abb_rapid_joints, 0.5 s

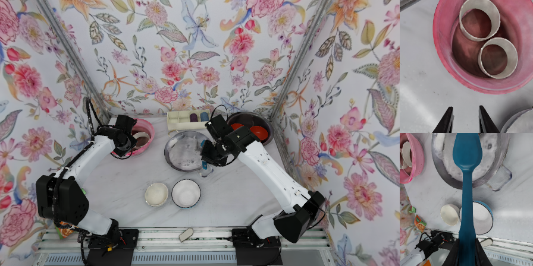R joints 36 82 91 -73 -11 55, 241 -89 265, 24 41 -88, -22 -86 -46, 19. L joints -10 90 77 -54 -19 -59, 366 295 172, 42 25 -87, 75 -63 18, 30. Camera -125 -64 872, 64 0 -77, -1 -100 0
T_ROB_R: MoveAbsJ [35.5,82.0,90.8,-72.7,-11.3,54.9], vmax, fine, tool0;
T_ROB_R: g_MoveTo 19.0;
T_ROB_L: MoveAbsJ [-10.1,90.2,76.5,-53.7,-18.6,-59.0], vmax, fine, tool0;
T_ROB_L: g_MoveTo 30.4;

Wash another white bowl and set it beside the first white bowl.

T_ROB_R: g_MoveTo 0.0;
T_ROB_L: MoveAbsJ [-6.1,106.2,93.5,-61.4,-25.9,-73.5], vmax, fine, tool0;
T_ROB_L: g_MoveTo 29.8;
